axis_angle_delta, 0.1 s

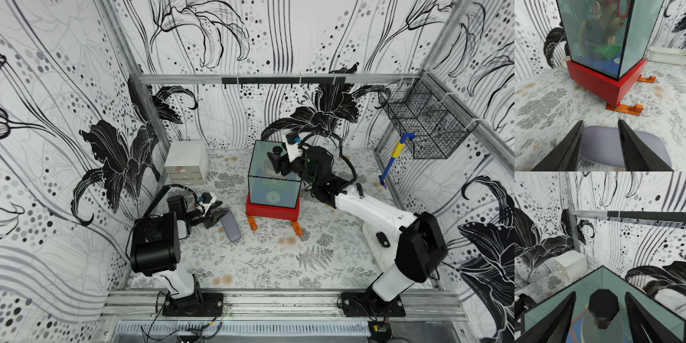R 424 14 333, 78 61 -12, 62 -79 1, 70. L 328 232 100, 51 -82 -26, -85 -53 1, 44. Camera -137 80 901, 63 1 -77, 0 -100 -1

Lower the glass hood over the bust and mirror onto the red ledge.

right position: -2.3 -2.0 -0.3; rotation: -0.69 0.49 -0.53 0.9; gripper: 7.0
left position: 0.0 0.0 0.0; gripper: 4.5
